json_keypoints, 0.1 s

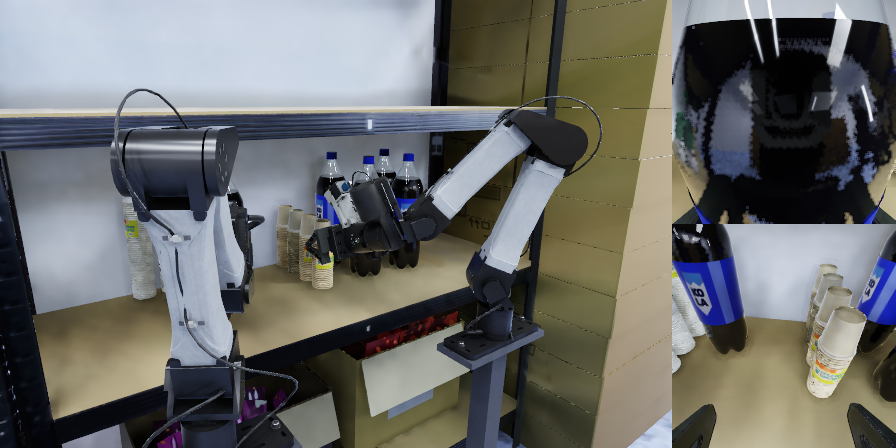R 292 -96 154, 95 9 -29, 10 -99 3, 92. L 328 141 181, 99 -16 -1, -16 -99 -1, 75. Camera -472 413 437, 79 -55 -26, -57 -82 0
{"right": {"points": [177.5, -106.9, 189.0, 285.9, -40.3, 152.1, 297.7, -151.7, 156.0]}, "left": {"points": [209.6, 159.8, 182.1, 320.6, 93.6, 181.0, 335.7, 187.9, 181.9]}}

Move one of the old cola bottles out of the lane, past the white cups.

{"right": {"points": [221.4, -57.6, 168.1, 329.0, 14.8, 141.1, 346.8, -95.7, 148.6]}, "left": {"points": [217.8, 216.4, 218.5, 322.8, 150.1, 238.4, 341.6, 223.2, 239.8]}}
